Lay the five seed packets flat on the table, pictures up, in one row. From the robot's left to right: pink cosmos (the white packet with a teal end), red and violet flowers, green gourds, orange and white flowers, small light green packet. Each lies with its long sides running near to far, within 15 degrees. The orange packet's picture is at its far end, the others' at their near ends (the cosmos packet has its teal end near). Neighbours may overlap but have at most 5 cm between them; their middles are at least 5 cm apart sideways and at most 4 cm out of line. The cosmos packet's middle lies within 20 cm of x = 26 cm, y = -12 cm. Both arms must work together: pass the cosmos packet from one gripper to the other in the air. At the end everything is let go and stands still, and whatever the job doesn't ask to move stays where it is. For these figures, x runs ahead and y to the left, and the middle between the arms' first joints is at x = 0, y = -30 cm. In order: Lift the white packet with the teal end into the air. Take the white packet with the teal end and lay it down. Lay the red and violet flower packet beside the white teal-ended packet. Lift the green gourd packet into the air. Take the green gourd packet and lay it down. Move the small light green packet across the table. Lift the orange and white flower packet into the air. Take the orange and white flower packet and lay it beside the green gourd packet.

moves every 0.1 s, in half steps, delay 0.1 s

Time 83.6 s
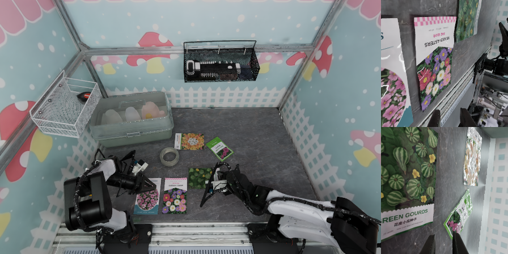C551 R531701339463561570491423563016 L458699321584554501554416506020

R489514453501558480500 L500482500
R484520452501552480500 L502484499
R482522451500548483500 L502486499
R482514464503538486500 L500486500
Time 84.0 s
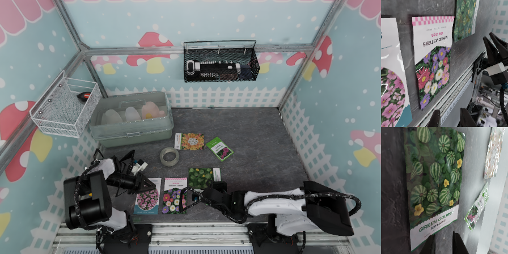C551 R524707328485569571493427568016 L458699321585553500553415506020

R479508472507528489500 L500486500
R484498487508518493500 L500488500
R485492495509510495500 L501492497
R494486502510506498500 L501496497
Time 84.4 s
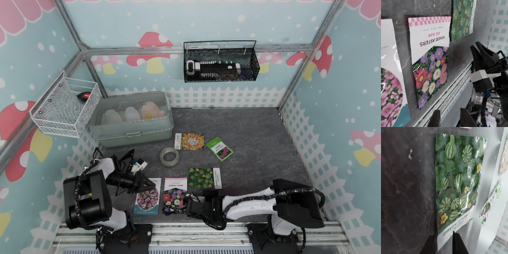C551 R519711323498571571497429571016 L458697321585552500552415506020

R498482505510504498500
R498482505512502498500
R498482505512502498500
R496482506510500498500
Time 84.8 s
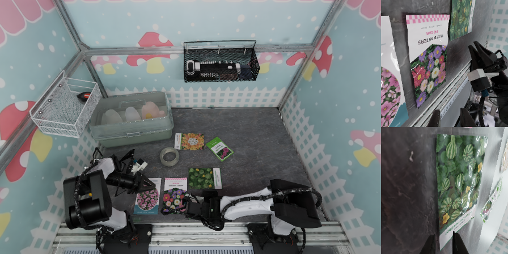C551 R519711322499571571498429571016 L458697321586552500552415506020

R496484508510500498500
R496486506508500499500
R498490505506500500500
R499494503
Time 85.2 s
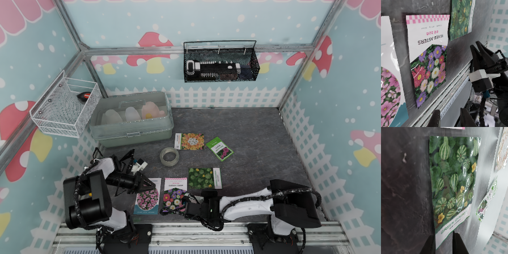C551 R518710323499568573498427568016 L458697321586552500552415506020

hold
hold
hold
hold
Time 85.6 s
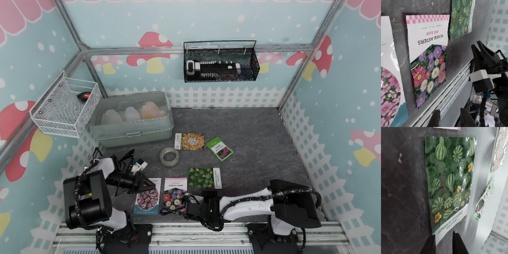C551 R518709323500567574498426567016 L458697321586552500552415506020

R495526504
R492548507
R493556511
R497552510
R502538510
